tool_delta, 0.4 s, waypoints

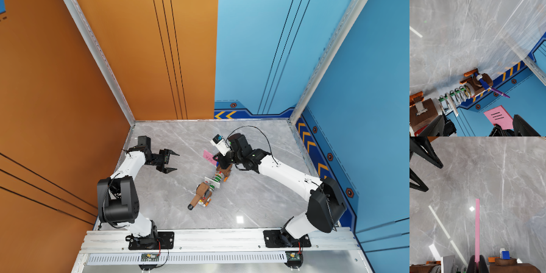R 40 710 436, -66 65 38, 62 18 77, 4. L -162 764 446, 75 62 25, 18 -55 82, 70. Camera 892, -1 78 63, 100 2 0

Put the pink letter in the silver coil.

R443473467503491468496 L472483485515479430500
